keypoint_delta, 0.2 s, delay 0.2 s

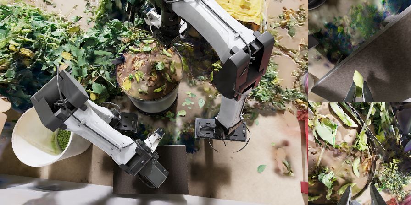R 25 551 349, -1 100 2, 72 -1 69, 29. L -75 717 -43, 0 100 1, 77 0 -64, 11. Camera 927, -5 97 23, 100 6 0

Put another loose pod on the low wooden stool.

R492509499506500498499501491 L502513490493500502500499497
